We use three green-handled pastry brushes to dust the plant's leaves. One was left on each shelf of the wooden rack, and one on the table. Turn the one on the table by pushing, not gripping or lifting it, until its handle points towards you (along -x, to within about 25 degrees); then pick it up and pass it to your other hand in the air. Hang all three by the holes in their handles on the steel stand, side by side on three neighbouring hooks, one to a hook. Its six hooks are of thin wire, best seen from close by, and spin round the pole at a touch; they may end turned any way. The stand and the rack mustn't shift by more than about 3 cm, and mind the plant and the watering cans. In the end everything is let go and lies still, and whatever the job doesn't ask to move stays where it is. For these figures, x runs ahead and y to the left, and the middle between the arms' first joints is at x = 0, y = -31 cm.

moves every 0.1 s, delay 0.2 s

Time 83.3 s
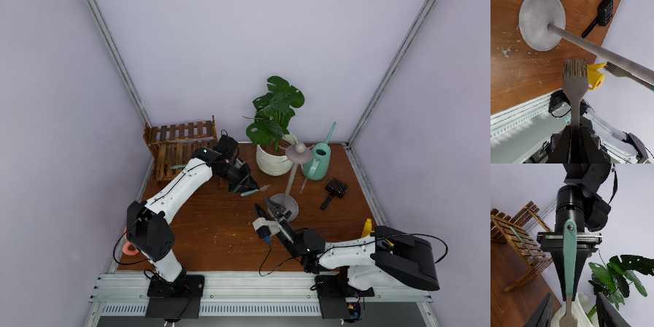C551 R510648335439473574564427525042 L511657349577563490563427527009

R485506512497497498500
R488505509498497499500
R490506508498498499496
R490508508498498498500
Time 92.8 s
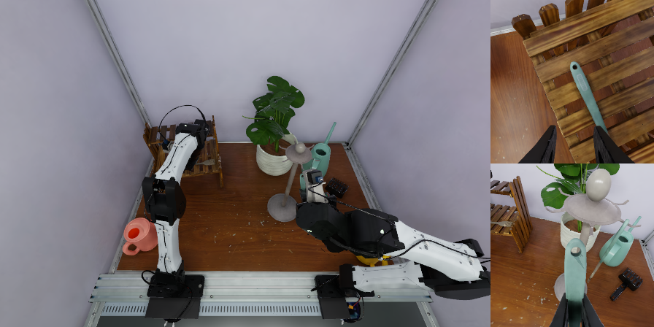C551 R542629332485540590597490520013 L433673390453586517527495596038

L502499500
L502499500
L502499500
hold
R501501502
R503501504
R503502505
R502505505
R500507505
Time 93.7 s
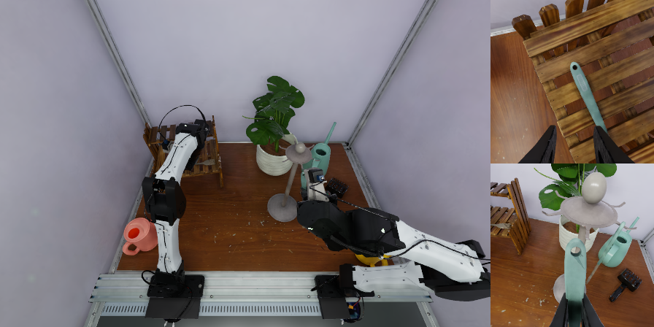C551 R543628333486539591598491519013 L433673390453586517527495596038

R499508504
R498507504498498499490
R498507505498497500490
R498507505
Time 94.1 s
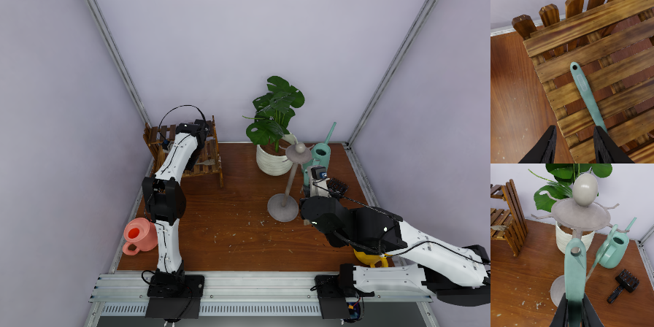C551 R545629335487539591598491518013 L433673390453586517527495596038

R498508504499497500490
R496507503499497500490
R496507503499497500490
R495507503498497500490
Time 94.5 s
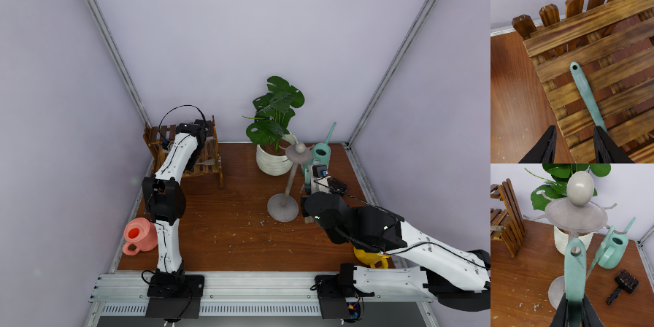C551 R546629337488539591598491517013 L433673390453586517527495596038

R495506502498497500490
R495505500498497500490
R495505499499497500490
R495505499
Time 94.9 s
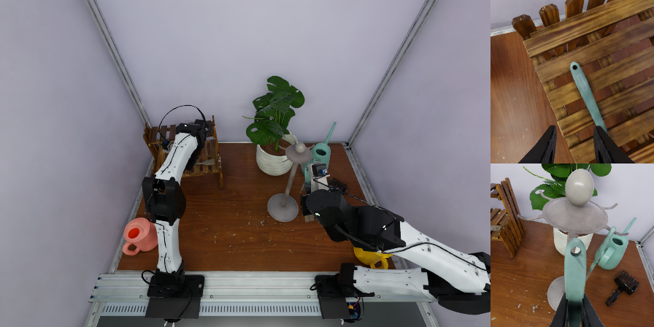C551 R547630338488539591598490518013 L433673390453586517527495596038

R495505499
R496504499
R497503499
R498502499
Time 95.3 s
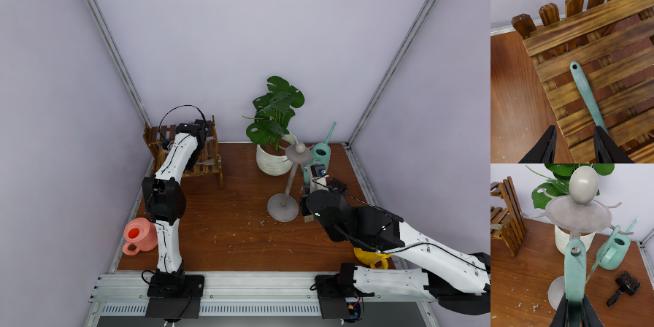C551 R546631338486540591598490519013 L433673390453587517527495596038

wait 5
R501501502
R501502503
R500504504
R500503505
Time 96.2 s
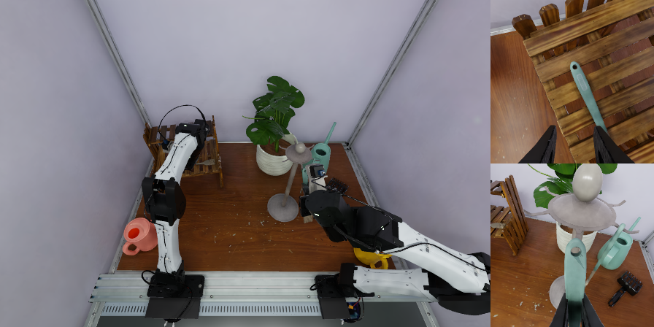C551 R545632338485540590597490520013 L433672390453587517527495596038

R500503506
R499503506
R499503506
R499504506
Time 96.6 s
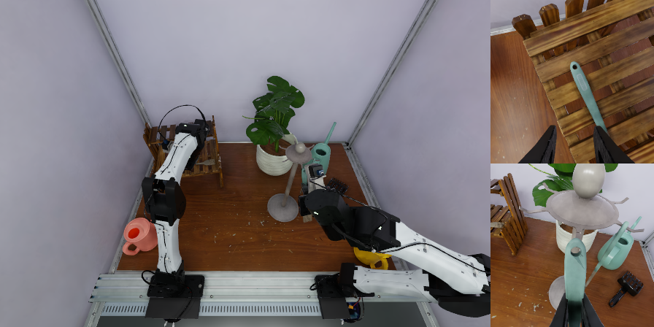C551 R545633339486540590598490520013 L433672390453587517527495596038

R499504507502500501490
R499504508503500501490
R498503509507501501490
R498502509509502502490
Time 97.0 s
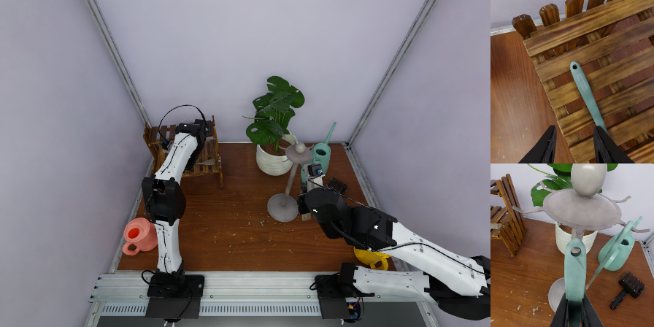C551 R545634341486539591598491519013 L433672390453587517527495596038

R498501509510503502490
R498501510511504501490
R498500511513505502490
R499500509510505501490
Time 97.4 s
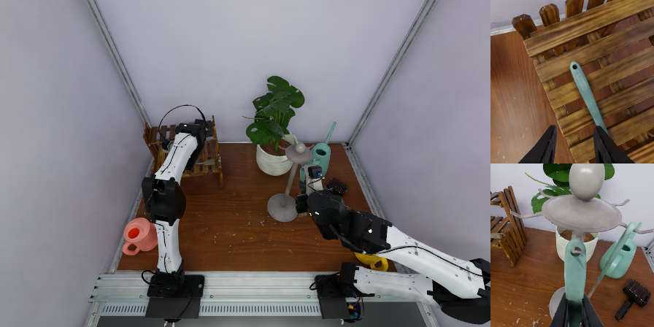C551 R544635343485530594598493518013 L433672390453587517527495596038

R499499508511505502490
R498499509512506503490
R498499509514507504490
R498498509515507505490
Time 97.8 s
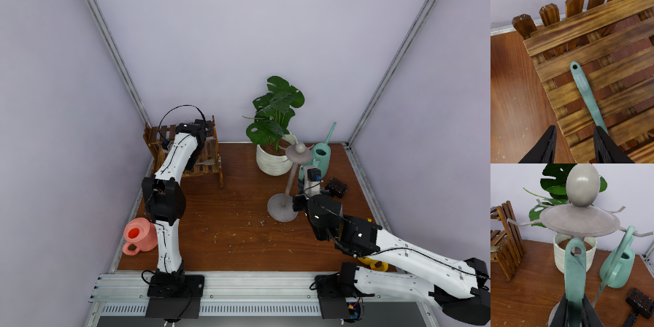C551 R544635346488519598599495513013 L433672390453587517527495596038

R499498507511506503490
R500498505506504501490
R500498503503503499490
R500498502
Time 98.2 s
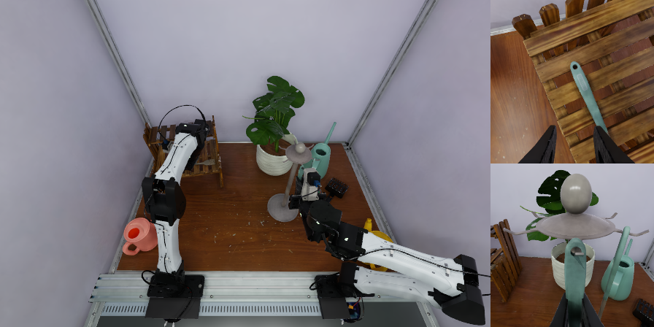C551 R543636348492505600600499508013 L433672389453587517527495596038

hold
hold
hold
hold
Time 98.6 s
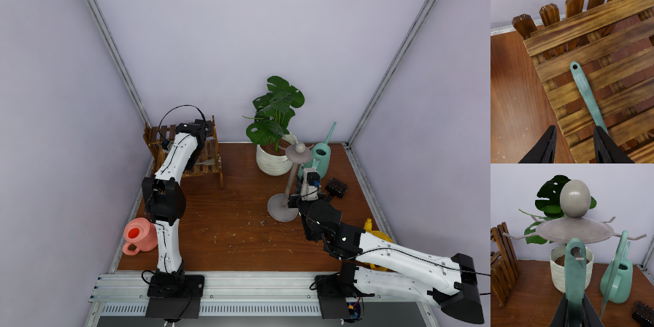C551 R543635349494503600600499506013 L433672389453587517527495596038

hold
hold
R500501500499500500526 L496508509
R500501500499500500526 L491517518
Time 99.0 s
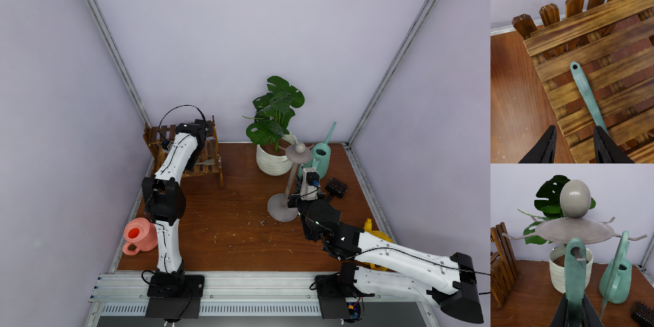C551 R543635349495503600600498505013 L433672389453587517527495596038

R501501488499500500521 L491521520
R501501478 L491524519
R502500472 L494523516
R506501479 L497518512
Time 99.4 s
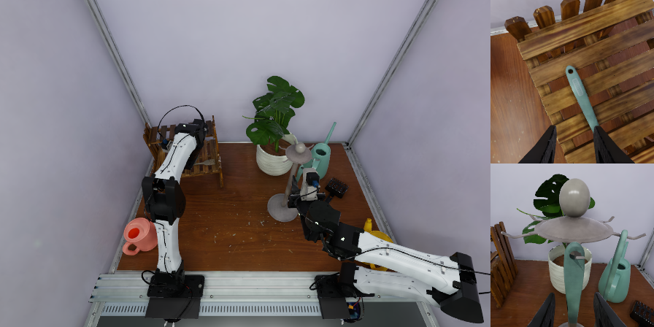C551 R543635348495503600600498505038 L431674392453586518526494596038

R509502484 L498518509
R508504486 L497519507497501500500
R505504485 L497520506496501500500
R505503487 L497520506496501500500
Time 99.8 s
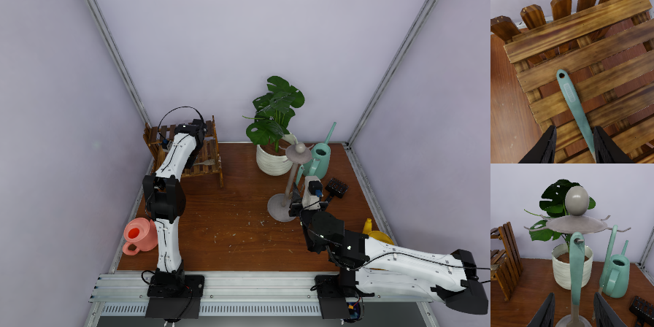C551 R543634341494503600600499506038 L431676394453586520527492596038

R506503489 L497519506496501500500
R506503490 L497520505496501500500
R505502490 L497520505496501500500
R505502491 L497520504496500500500
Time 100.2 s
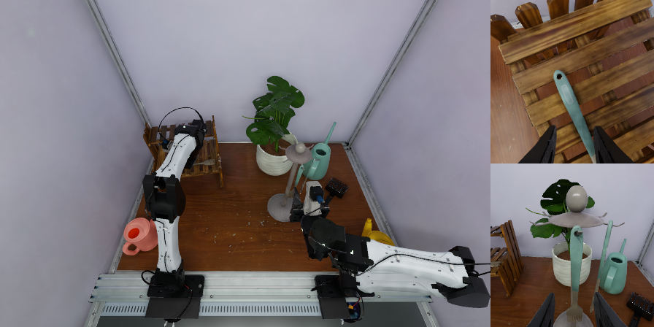C551 R543634337494503600600499506038 L431677395454586520527492596038

R504502494 L497518504497500500500
R504501496 L497517504497500500500
R503501498 L497516504497500500500
R503501498 L498514504497500500500
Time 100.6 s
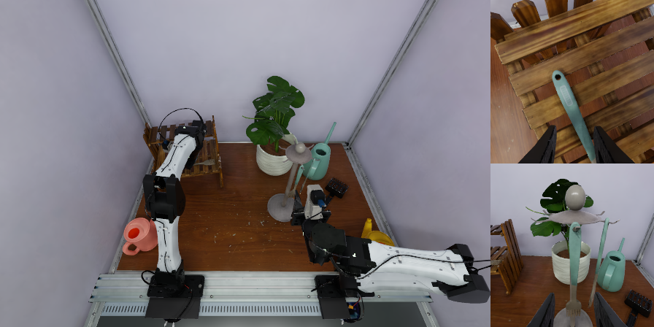C551 R543635334495503600600498505038 L430678395454586520528493596038

R502500498 L498514504497500500500
R502500498 L498512503497500500500
R501500499 L499508502
L500502502
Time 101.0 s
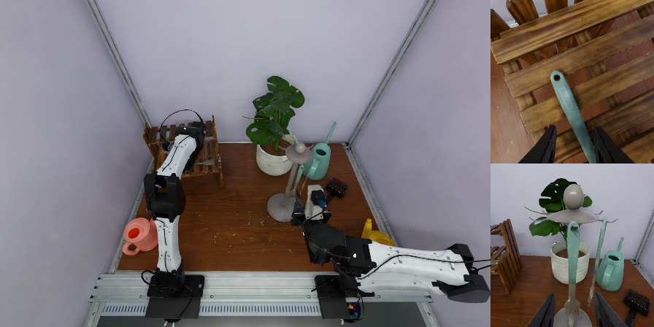C551 R544635334495503600600498505038 L430681396454587518527494596038

L500501501
L500501501
hold
hold
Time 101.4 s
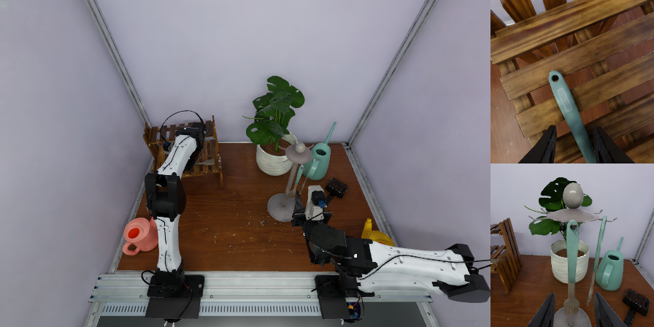C551 R544635334495504600600498505038 L430682396453587518527495596038

hold
hold
hold
L500501500500500500462
L500501500500500500462
